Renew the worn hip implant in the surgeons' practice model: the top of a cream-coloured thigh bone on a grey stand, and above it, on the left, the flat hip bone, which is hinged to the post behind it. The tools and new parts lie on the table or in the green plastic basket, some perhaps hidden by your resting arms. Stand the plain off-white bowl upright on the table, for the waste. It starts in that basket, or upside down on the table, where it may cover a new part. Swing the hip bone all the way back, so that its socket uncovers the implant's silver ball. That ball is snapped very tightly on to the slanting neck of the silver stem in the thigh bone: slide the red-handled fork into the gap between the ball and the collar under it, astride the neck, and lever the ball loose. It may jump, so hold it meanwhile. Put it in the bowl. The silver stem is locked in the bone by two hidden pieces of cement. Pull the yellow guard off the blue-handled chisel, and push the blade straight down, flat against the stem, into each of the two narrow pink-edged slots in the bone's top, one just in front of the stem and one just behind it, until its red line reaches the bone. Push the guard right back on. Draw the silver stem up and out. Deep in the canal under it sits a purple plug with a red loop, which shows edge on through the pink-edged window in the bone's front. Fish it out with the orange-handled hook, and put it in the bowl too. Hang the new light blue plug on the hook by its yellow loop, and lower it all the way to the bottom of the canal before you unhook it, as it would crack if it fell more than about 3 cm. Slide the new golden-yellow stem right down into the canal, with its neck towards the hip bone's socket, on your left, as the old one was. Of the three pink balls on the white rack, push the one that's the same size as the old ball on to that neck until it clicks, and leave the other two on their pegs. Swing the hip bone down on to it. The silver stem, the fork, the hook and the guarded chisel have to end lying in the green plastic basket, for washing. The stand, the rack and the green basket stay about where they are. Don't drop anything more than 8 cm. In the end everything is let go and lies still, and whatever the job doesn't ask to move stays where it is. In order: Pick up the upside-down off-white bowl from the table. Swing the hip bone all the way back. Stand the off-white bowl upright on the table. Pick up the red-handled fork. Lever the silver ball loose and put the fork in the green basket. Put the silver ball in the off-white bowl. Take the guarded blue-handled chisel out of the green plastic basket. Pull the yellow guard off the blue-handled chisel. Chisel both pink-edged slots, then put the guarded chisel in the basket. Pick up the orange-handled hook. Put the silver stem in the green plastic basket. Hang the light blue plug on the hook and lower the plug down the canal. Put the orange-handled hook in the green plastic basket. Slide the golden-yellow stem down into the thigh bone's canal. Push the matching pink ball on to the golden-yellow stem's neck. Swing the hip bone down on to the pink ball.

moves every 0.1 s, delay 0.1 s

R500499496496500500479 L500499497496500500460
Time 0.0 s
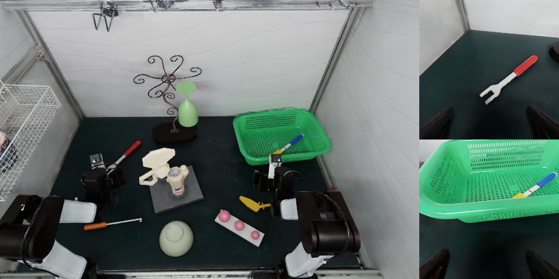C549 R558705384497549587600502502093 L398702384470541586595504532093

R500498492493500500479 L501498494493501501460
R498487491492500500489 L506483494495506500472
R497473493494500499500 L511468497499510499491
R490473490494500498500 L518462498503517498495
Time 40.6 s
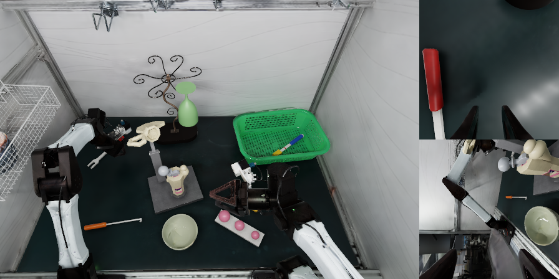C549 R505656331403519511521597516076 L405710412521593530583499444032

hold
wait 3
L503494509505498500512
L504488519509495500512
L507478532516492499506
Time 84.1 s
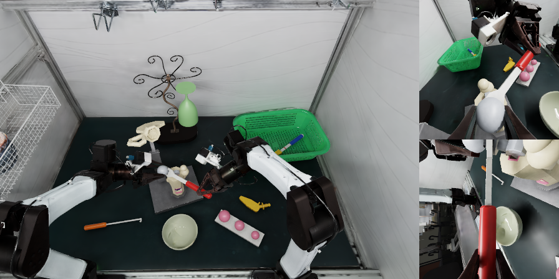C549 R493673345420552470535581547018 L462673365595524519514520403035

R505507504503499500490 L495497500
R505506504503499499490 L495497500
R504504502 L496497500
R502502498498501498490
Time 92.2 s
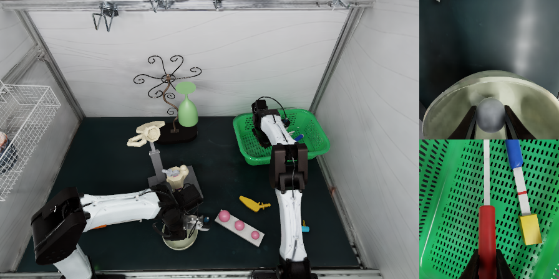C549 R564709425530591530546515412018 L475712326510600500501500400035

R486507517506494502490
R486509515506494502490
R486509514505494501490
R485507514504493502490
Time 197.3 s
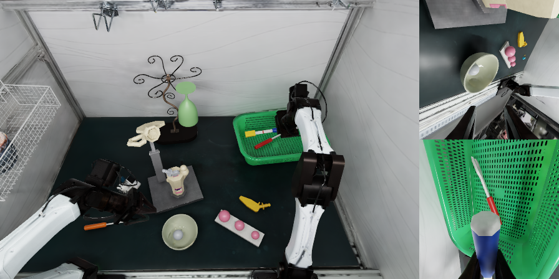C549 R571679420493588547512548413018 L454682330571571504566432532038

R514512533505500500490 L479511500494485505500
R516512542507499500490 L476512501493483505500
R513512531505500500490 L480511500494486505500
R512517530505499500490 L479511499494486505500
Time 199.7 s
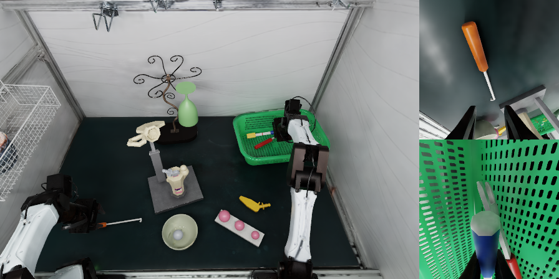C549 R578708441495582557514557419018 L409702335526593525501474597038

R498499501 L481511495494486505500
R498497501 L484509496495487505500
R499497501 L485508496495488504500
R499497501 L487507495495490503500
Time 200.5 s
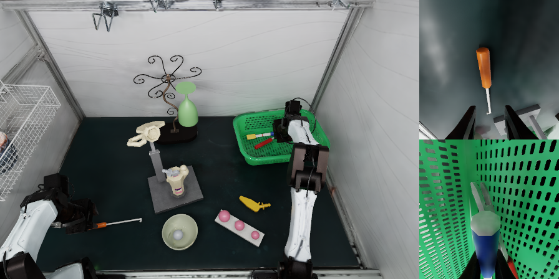C549 R578709441494582556514557419018 L403705335520596521487481597038

R500497500 L492504495497494503500
R500497500 L493503494498495503500
R500497500 L494503494497495502500
R500498500 L495503494498495502500
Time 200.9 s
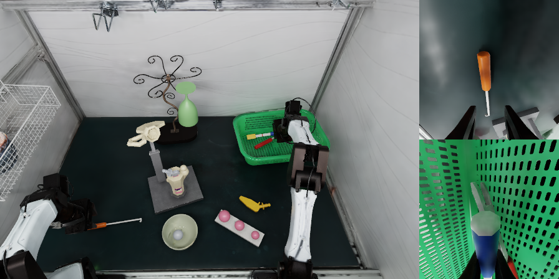C549 R578709441494582556514557419018 L402705335518596521485481597038

R500498500 L496503495498496502500
R500498500 L498502495498498501500
R500498500 L498501497
R500498500
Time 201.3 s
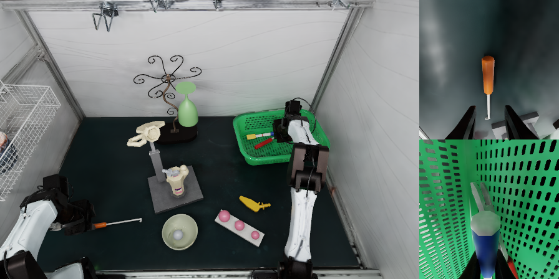C549 R578709441494582556514557419018 L401706334516597520482483597038

R501498500
R501498500
R500498500 L502500499
R500498500
hold
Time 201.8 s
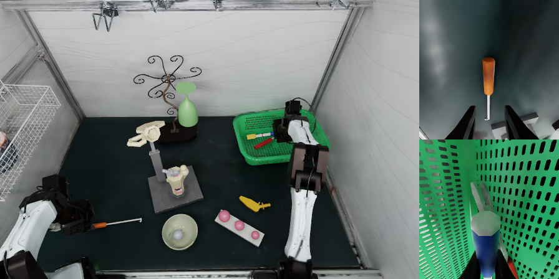C549 R578709441494582556514557419018 L400706334516597520482483597038

hold
R500498500
R500498500
R500498500500500500518 L501505503499500501506
R500498500500500500518 L502510506497499501506
R500498500500500500516 L504520507495500501500
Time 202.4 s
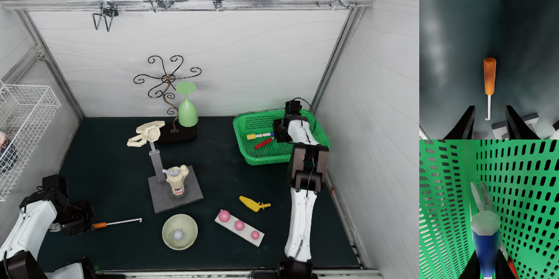C549 R578709441494582556514557419027 L401706334516597519482484597042

R500497500 L505527509493500501500
R501493495 L503527509496499501500
R502488491 L501523511
R500477485500499496500 L500515509502499501500
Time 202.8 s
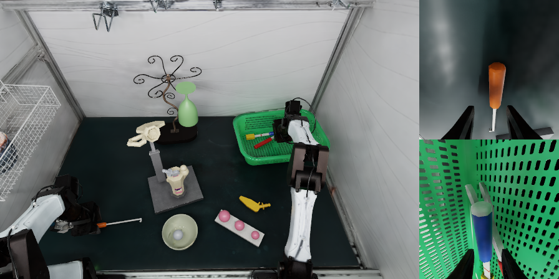C549 R578709440494582556514557419035 L403714334517598510483493598043

R498467482501499493500 L500509508502500501500
R493461482502498486500 L500505506
R490461482503498481500 L500503505
R479467482503496477500 L500503503
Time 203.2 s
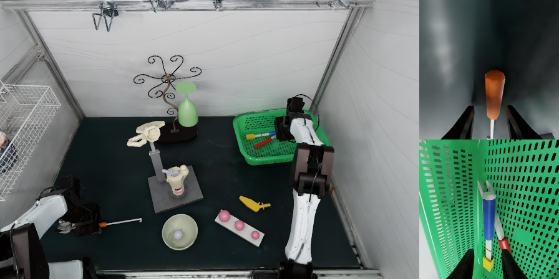C549 R577698435499581558518558420035 L403717335517598511482492598043

R474473483503495475500 L500502502
R483483489502496480500 L500502502
R486483489503496480500 L500502502
R486481486504496479500 L500502501
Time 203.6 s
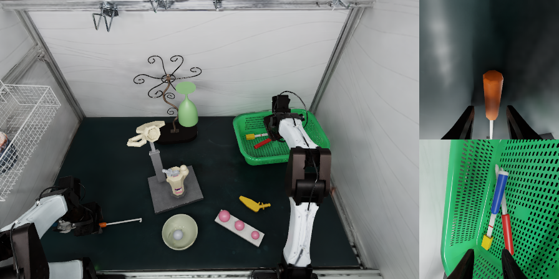C549 R565688429509578562537555425035 L403717335516598511482492598043

R490484485503497481500
R483478485504495481500
R480475485506494480500
R485481484504496482500
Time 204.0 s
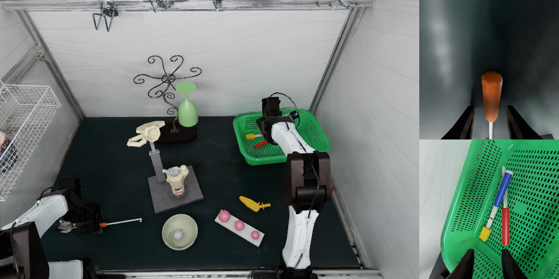C549 R559683423518573566551550430035 L403718336516598511482491598043

R483480483504495481500
R482479482505495481500
R484483481504495482500
R482482479505494482500
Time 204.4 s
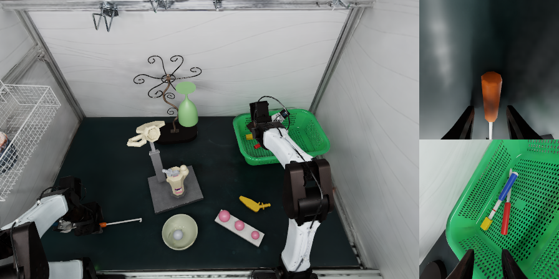C549 R550678415522568570565543437035 L403718336516598511482491598043

R482480479506494481500
R483483480505495482500
R480482479505494482500
R480482478506494482500
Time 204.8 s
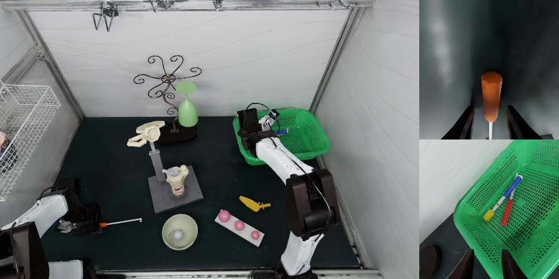C549 R542672408525560576577536447035 L403718336516598511482491598043

R483485477505495483500
R481484476506495483500
R480483476506495483500
R481486476506496484500
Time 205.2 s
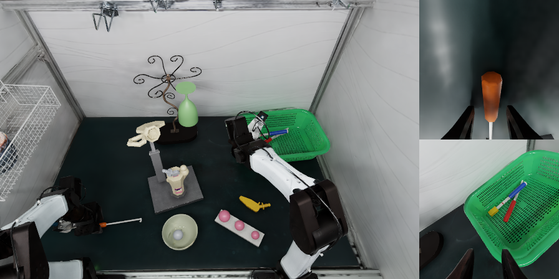C549 R534668399525553581586526457035 L403718336516598511482491598043

R480486476506495483500
R480486475507496483500
R481488475507496483500
R479488475507496484500
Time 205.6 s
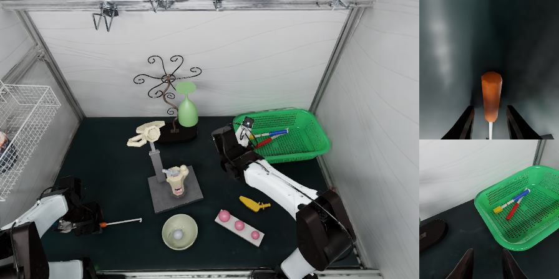C549 R524664390523544587593515468035 L403718336516598511482491598043

R478488474507496483500
R479489475507497484500
R477490475508497484500
R477491475508497484500
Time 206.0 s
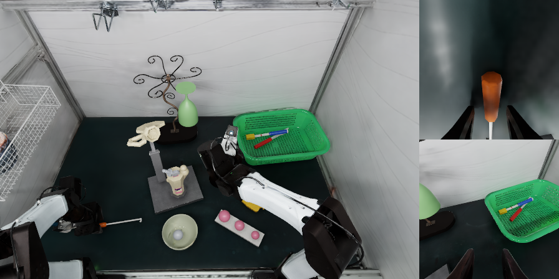C549 R515661381520535591597504478035 L403718336516598511482491598043

R477492476508498484500
R476492476508498484500
R475493476508498484500
R474496477508498484500
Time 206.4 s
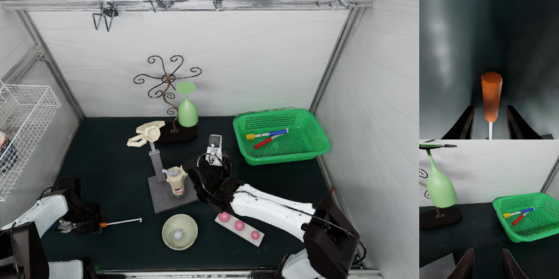C549 R506659373516527595599493485035 L403718336516598511482491598043

R471501478507499483500
R469506480506499482500
R467510481506499482500
R466512482505500482500
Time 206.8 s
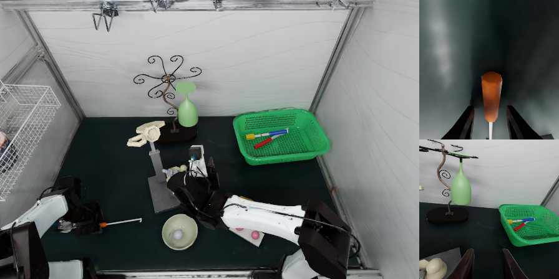C549 R495658364512518598598480492035 L403718336516598511482491598043

R465513484505500482500
R465514485505501482500
R462513489505501483500
R460512491505502484500
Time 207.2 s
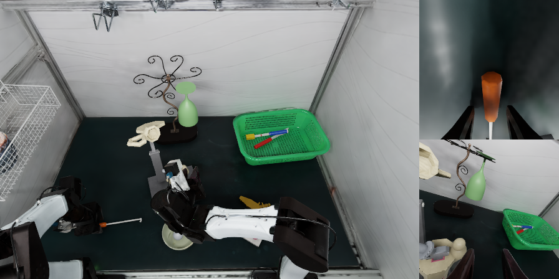C549 R484663358509512599592462496035 L403718336516598511482491598043

R461513493504503484500
R474509495503503489500
R479510497503504490500
R481510499502505491500
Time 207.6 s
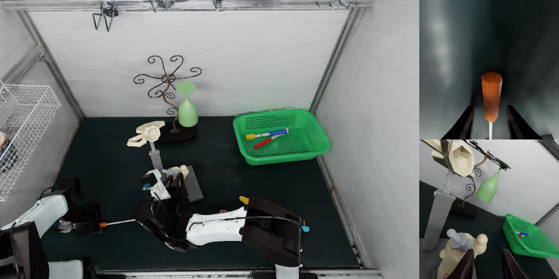C549 R472667355509507599585448495035 L403718336516598511482491598043

R477513500502504490500
R478515498501503490500
R483515498501503491500
R488511498501503494500
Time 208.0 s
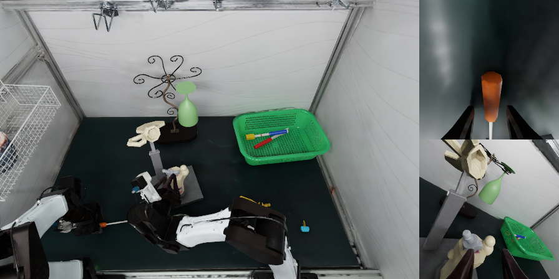C549 R466670355511504599580440493035 L403718336516598511482491598043

R489510499501503496500
R490511499501503497500
R488513499500503497500
R489515499500502496500
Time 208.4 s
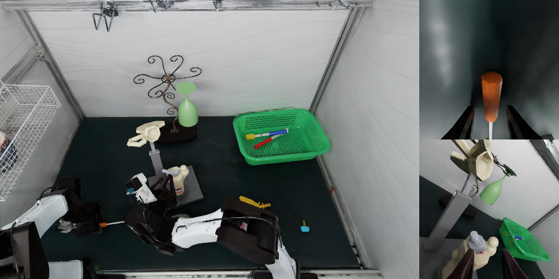C549 R464670356513503599578438492035 L403718336516598511482491598043

R489515499500502495500
R491516499500502495500
R492514499500502496500
R494511499
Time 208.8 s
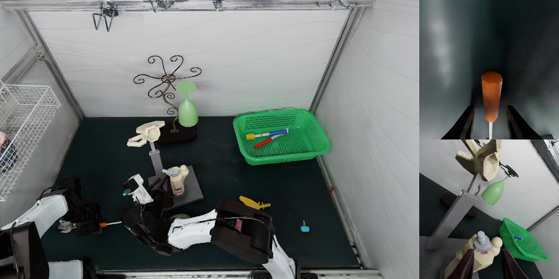C549 R462672356513503599576435491035 L403718336516598511482491598043

R495509498
R495510498
R496511498
R496510499
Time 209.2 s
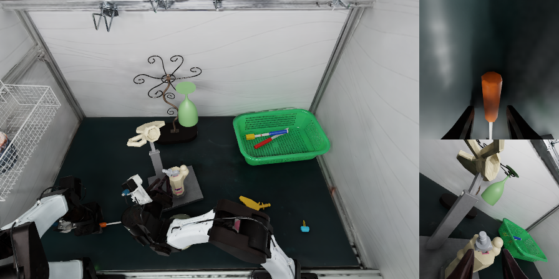C549 R461672356514502599576435491035 L403718336516598511482491598043

R499506499
hold
hold
hold
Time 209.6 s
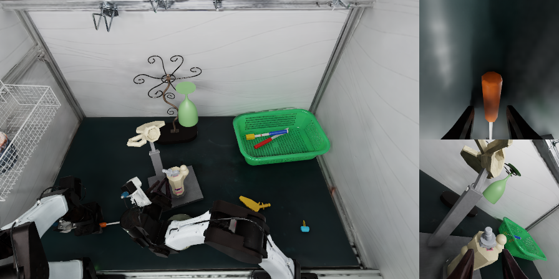C549 R461674355515502599575434490035 L403718336516598511482491598043

hold
hold
R501500506 L500500500499500500460
R502499512500501501500 L500500500499500500460
R503500519 L500500501500500500478
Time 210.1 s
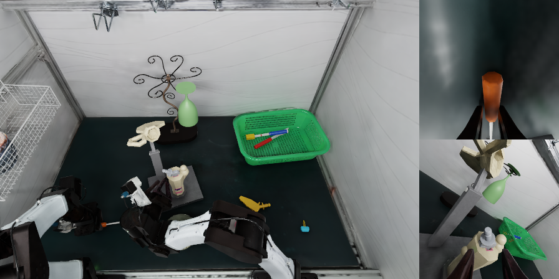C549 R461674355515502599575435490035 L403718336516598511482492598016

R503501522 L500499501500500500485
R504503522 L500499501500500500485
R502504517 L500499501500500500485
R500503513
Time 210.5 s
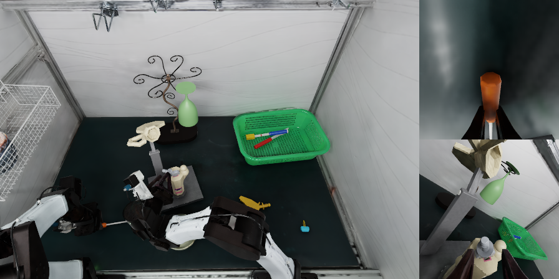C549 R463674361518502598576436487035 L403718336516598511482492598016

R499503512
R499503513
R500503515
R500502512
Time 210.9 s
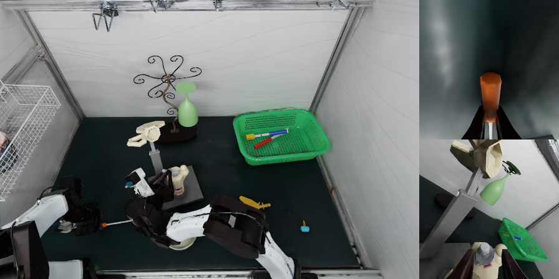C549 R463674363517502598576436488035 L403718336516598511482492598016

R500502511500499500500
R500502509
R500503508
R500503507
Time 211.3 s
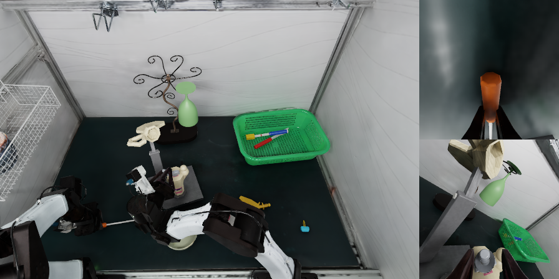C549 R463674365518502598576436488035 L403718335516598510483492598016

R500503506
R500503506
R500503506
R500503505 L499499502
